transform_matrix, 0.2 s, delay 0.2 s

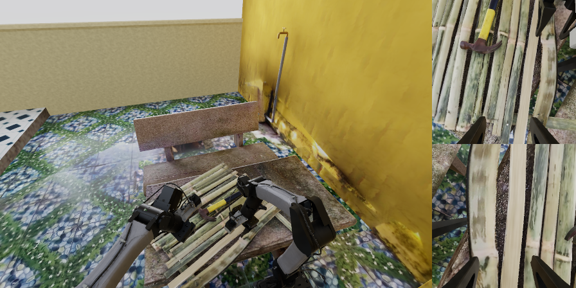R 210 -147 104, -9 41 -91, 89 44 10, 60. L 211 54 214, 27 -45 -85, -86 -51 -1, 52. Camera -226 77 901, 78 -23 -59, -29 -96 0
right matrix: -0.441 0.893 -0.095 0.210 0.800 0.438 0.410 -0.147 0.407 0.105 -0.907 0.104; gripper: 0.060
left matrix: 0.432 -0.859 0.275 0.211 -0.731 -0.512 -0.451 0.054 0.528 -0.006 -0.849 0.214; gripper: 0.052

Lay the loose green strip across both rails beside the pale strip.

right matrix: -0.365 0.918 0.156 0.253 0.884 0.289 0.368 -0.171 0.293 0.272 -0.917 0.170
